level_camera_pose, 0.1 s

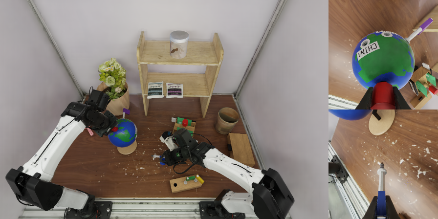R -9 760 320, -68 72 11, 66 54 52, 9. L -240 649 426, 18 93 33, 64 -37 68, 29. Camera 883, 0 77 64, 100 0 0
R498690330432572511566554552009 L440662356518593533564463568029

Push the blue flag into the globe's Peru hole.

R491687337416552516547553571000 L440662356518592533564463568014
